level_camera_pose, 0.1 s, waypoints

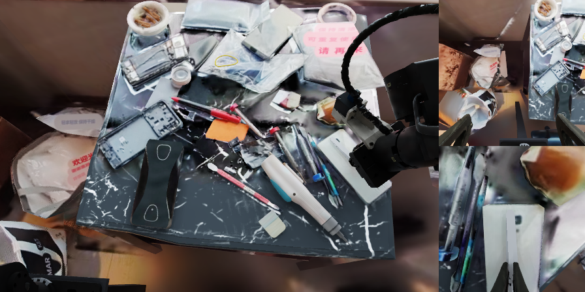R 231 528 199, -15 96 23, 84 0 55, 8. L -340 252 246, 3 89 46, 100 -1 -5, 93. Camera 555, -3 92 40, 100 3 0
R558632300485596523584500555008 L415563312503589546600499495093

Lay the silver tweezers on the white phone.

R558635299485596522584500555002
